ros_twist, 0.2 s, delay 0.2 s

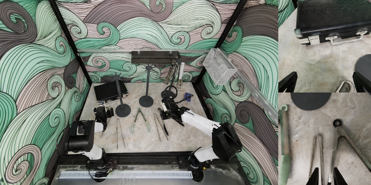R 310 -127 96, 44 24 -87, 27 -96 -12, 24. L 377 343 64, 85 16 -51, 18 -98 -1, 94. Camera -130 60 887, 65 0 -76, 0 -100 0

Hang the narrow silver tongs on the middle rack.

right_twist: {linear: {x: -0.033, y: 0.026, z: -0.022}, angular: {x: -0.09, y: 0.12, z: -0.06}}
right_gripper: {position: 0.024}
left_twist: {linear: {x: 0.000, y: 0.000, z: 0.000}, angular: {x: 0.00, y: 0.00, z: 0.00}}
left_gripper: {position: 0.094}
